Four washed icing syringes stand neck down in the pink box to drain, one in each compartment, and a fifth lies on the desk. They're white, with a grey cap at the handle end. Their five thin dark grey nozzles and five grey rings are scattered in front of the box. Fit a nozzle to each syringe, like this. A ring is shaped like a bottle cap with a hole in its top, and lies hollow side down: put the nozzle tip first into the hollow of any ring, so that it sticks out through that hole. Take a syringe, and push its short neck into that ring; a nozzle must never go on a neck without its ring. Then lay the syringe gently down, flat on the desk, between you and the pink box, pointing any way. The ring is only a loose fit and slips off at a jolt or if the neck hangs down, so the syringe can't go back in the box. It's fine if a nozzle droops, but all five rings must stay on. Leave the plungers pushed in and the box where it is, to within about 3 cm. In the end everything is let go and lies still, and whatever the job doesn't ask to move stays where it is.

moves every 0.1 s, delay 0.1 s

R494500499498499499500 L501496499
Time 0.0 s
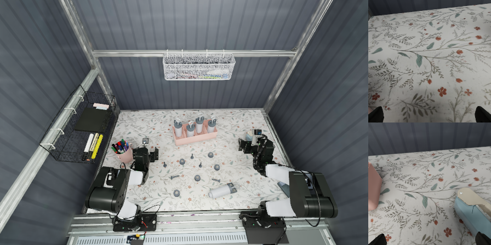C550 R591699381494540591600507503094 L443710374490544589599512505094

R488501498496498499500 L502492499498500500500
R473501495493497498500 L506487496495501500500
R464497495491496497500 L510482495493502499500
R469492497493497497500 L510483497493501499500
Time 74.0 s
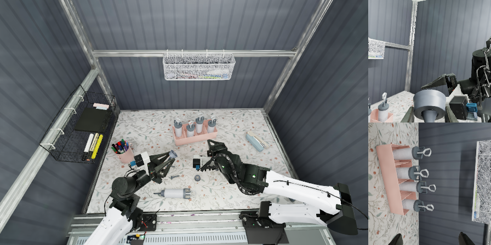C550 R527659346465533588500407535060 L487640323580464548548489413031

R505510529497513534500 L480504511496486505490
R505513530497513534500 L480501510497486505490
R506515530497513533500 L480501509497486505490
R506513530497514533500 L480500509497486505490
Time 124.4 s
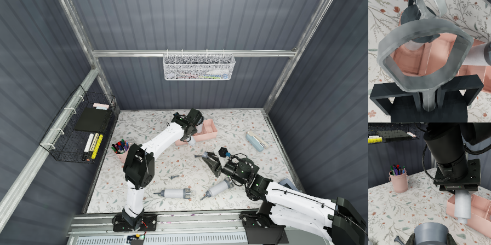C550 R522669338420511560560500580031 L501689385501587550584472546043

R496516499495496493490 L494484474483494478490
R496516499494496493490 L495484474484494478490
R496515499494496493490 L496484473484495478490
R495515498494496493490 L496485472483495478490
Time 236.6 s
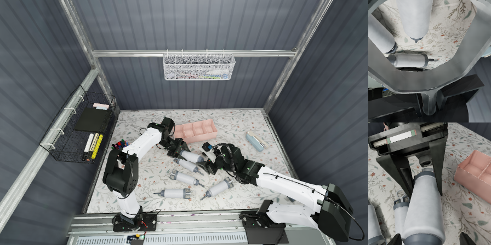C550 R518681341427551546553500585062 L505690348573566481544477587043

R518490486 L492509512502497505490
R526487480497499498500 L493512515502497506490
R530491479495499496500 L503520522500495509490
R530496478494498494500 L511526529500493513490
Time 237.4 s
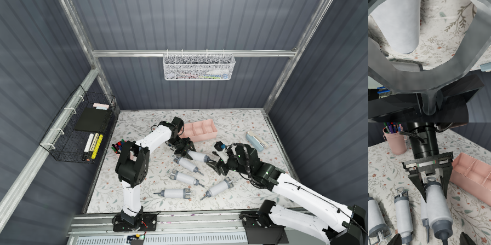C550 R529672337429550550557499582062 L514699354566571477543489590043

R507506490493497496500 L512524531502488515490
R506505490493498496500 L513526532501488517490
R507504491494498496500 L517528533501489517490
R508504492493499496500 L514533528502489519490
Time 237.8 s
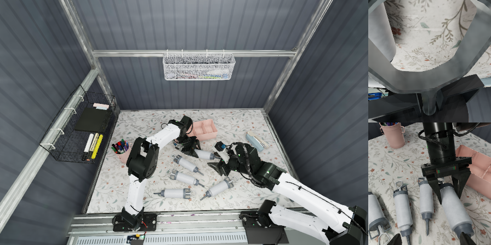C550 R531674336431553549557500582062 L522705360560577479538495592043

R510506493492500495500 L506536523502489521490
R511506494492500495500 L497534519504491520490
R511507494491501495500 L492531518506492518490
R511508493491501494500 L488526515506493516490
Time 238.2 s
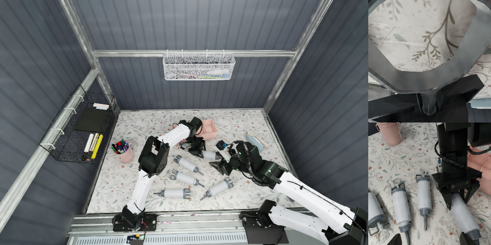C550 R533673337433556549559501581062 L528713363552583479535501594043

R510509493490501494500 L488523515507494513490
R511510494490501494500 L490520515506495511490
R512511494490502494500 L492519515506496509490
R512512493490502493500 L493518514506496509490
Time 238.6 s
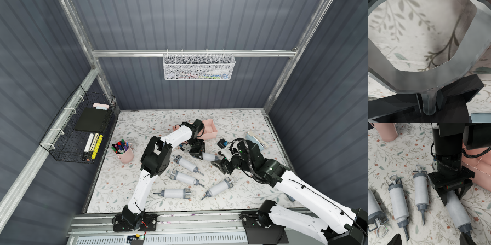C550 R536674338437560549562502579062 L527719363544588481533504594043

R512511493490502494500 L494517514507496508490
R512510494490502494500 L495514514507496507490
R513510495490502494500 L495512514507496507490
R513510494489502494500 L493512513506496507504
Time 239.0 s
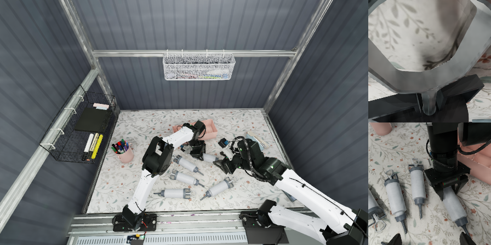C550 R538675338440564548564502577062 L528721363542589482533503594043

R513510494489502494500 L491512513505496507500
R512511493489502494500 L491511514505496506500
R512511492490502494500 L491510514505496506500
R512510492490502494500 L491509514505496506507
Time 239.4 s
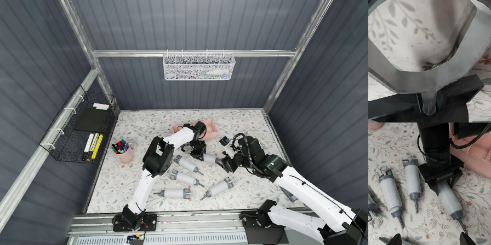C550 R541676339445569547567504574062 L528722363541589483533503594043

R513510492490502494500 L491507513505497505500
R513509493489503494500 L493505511504497504509
R513510493489503494500 L494505508504498504500
R513510492489503494500 L494505507503499504514
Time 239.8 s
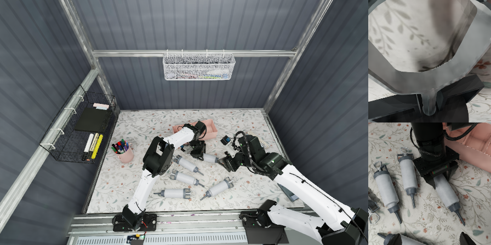C550 R544676340449573546570504571062 L528723365540590485531502595043

R514510492489503494500 L495503504502499503500
R514510491489503494500 L497497501500500502508
R513509492489503494500 L499490500
R513510491489502494500 L500477499
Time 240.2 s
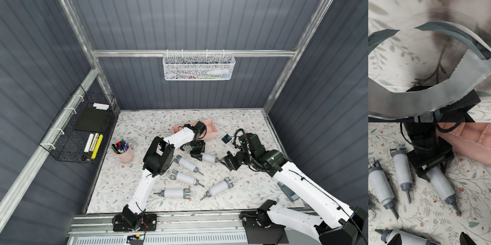C550 R547677341454577544573504568062 L526724367537592488530500595056

R513510491489503494500 L500468498
R514510491489503494500 L498459495499502499500
R514509490489503494500 L495452493499503499500
R514509491489503494500 L487454489501508501500
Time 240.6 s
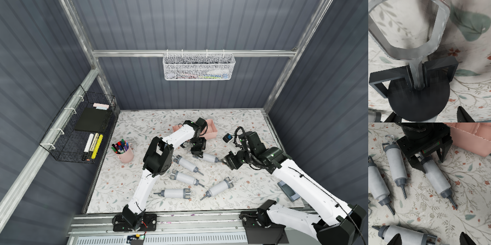C550 R550678341459580543576504565062 L527718368536592489530499595057

R513509490489503494500 L481454487503513501500
R513509490489502495500 L473459485506519502500
R513509490489503495500 L467462484508523502500
R514509490489503495500 L464465484510526502500
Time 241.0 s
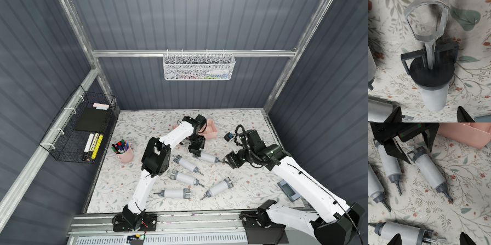C550 R553679342463584541578504562062 L523710366532594487540499591057

R513509490489502494500 L462471481510528502500
R513508490488502494500 L462475481510529503500
R513508489488503494500 L463476481510530503500
R513508489489503495500 L464476483511530503500
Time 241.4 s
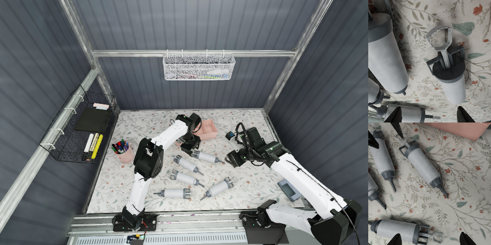C550 R555680343468587538581504559062 L512705362526596488561493579057

R514509488489503495500 L464476483511530502500
R514509488488503494500 L463476483511530502500
R514508489488503494500 L463476484511530503500
R513508489488502494500 L464477484511530503500
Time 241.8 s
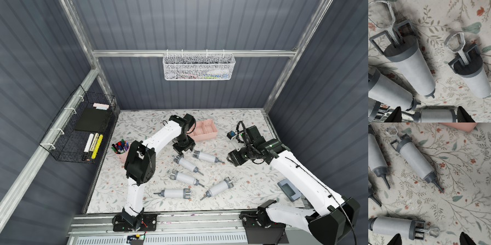C550 R558681344473589536583503555062 L502701358519598491580489559057

R514508488488503495500 L464478484511530503500
R514508487488503495500 L464479483511530503500
R513508487488503495500 L464479484512531503500
R513507487488502495500 L464480484512531503500
